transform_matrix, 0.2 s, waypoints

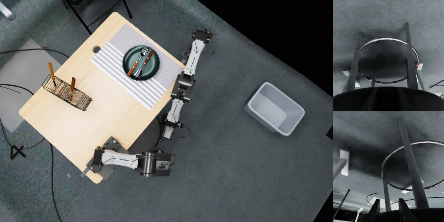R -107 45 383, 33 7 -94, -42 90 -8, 29. L -190 241 402, 22 -1 -98, 12 99 2, 28. Camera -208 137 1712, 10 -12 -99, -77 -64 0
right matrix: -0.844 -0.423 0.328 -0.107 -0.425 0.902 0.070 0.045 -0.326 -0.080 -0.942 0.383; gripper: 0.029
left matrix: -0.968 0.118 0.221 -0.190 0.119 0.993 -0.006 0.241 -0.220 0.021 -0.975 0.402; gripper: 0.028

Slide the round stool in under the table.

right matrix: -0.834 -0.430 0.346 -0.104 -0.417 0.902 0.114 0.061 -0.361 -0.049 -0.931 0.398; gripper: 0.028
left matrix: -0.945 0.117 0.304 -0.160 0.110 0.993 -0.040 0.242 -0.307 -0.004 -0.952 0.405
